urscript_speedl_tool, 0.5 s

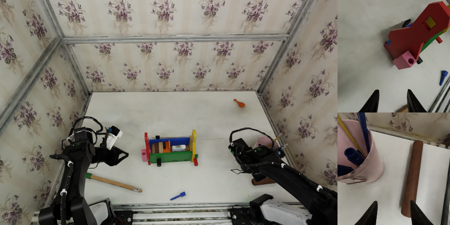R 409 777 333, 62 74 26, 34 4 -94, 47. L -201 736 381, 60 69 41, 77 -35 -54, 40. Camera 875, 0 77 64, 100 0 0

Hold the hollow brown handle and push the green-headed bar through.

speedl(in_tool([-0.001, 0.043, 0.087, -0.25, 0.00, 0.23]), a=5) # right
rq_move(128) # right
speedl(in_tool([-0.024, -0.035, -0.037, 0.33, -0.05, -0.60]), a=5) # left
rq_move(147) # left
